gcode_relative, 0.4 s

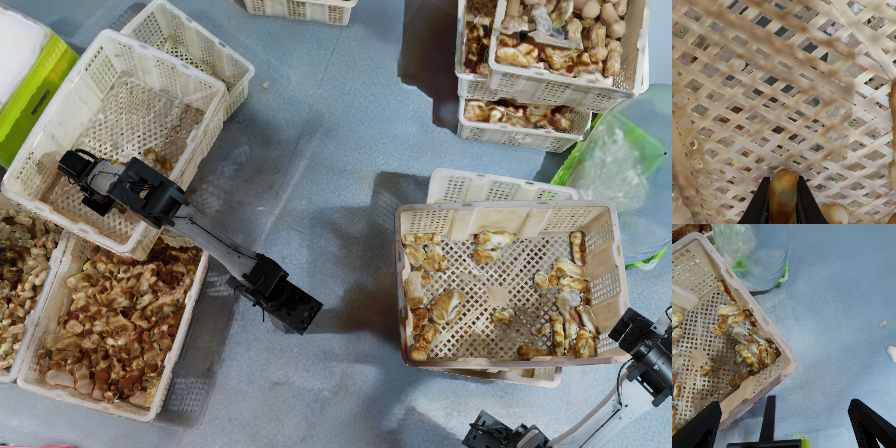R 279 -362 679, 46 -2 -89, -3 -100 1, 94. L -15 813 237, -1 20 -98, 100 3 0, 19. Camera -241 -17 2209, 24 16 -96, 56 -83 0

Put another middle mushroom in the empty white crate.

T1 G91 G1 X0.0 Y0.0 Z0.0 A0.0 B0.0 C0.0 S94.6
T2 G91 G1 X0.4 Y0.5 Z-0.1 A0.0 B0.0 C0.0 S17.3
